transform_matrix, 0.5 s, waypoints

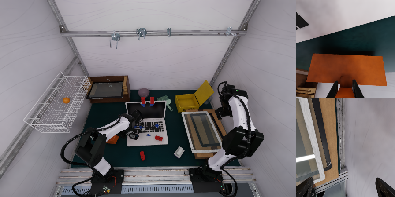R 284 -474 223, -2 -46 -89, -1 -89 46, 92. L 259 256 80, 22 51 -83, -94 35 -3, 22. Camera -134 52 890, 66 0 -75, -1 -100 0
right matrix: 1.000 -0.009 -0.019 0.284 -0.016 -0.887 -0.462 -0.474 -0.013 0.462 -0.887 0.223; gripper: 0.092
left matrix: -0.273 -0.937 0.219 0.259 -0.785 0.348 0.512 0.256 -0.556 -0.032 -0.830 0.080; gripper: 0.022

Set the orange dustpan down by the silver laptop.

right matrix: 1.000 -0.009 -0.018 0.284 -0.016 -0.887 -0.462 -0.475 -0.011 0.463 -0.887 0.223
left matrix: -0.292 -0.940 0.176 0.250 -0.798 0.341 0.498 0.255 -0.528 0.005 -0.849 0.067; gripper: 0.019
